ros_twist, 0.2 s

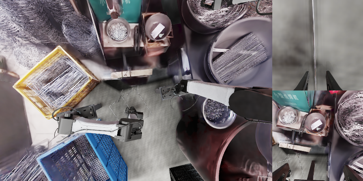R 273 -354 713, 46 -1 -89, 0 -100 2, 95. L -121 18 28, 1 2 -100, -33 94 1, 32. Camera 59 -12 974, 0 -8 -100, -25 -97 8

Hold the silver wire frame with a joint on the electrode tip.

right_twist: {linear: {x: 0.000, y: 0.000, z: 0.000}, angular: {x: 0.00, y: 0.00, z: 0.00}}
right_gripper: {position: 0.095}
left_twist: {linear: {x: -0.001, y: 0.001, z: -0.028}, angular: {x: 0.00, y: 0.00, z: 0.00}}
left_gripper: {position: 0.031}
